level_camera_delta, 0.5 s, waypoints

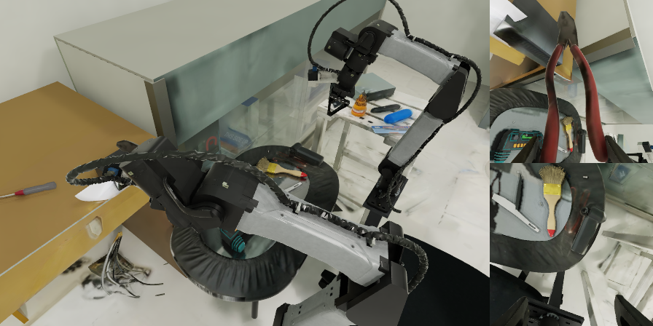R 275 524 845, -28 96 7, 25 0 97, 72. L -144 407 429, -34 41 85, 32 -79 52, 53. Camera 795, 0 67 74, 100 0 0

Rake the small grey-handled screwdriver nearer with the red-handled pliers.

R500500500500500500501 L569515520496524525458
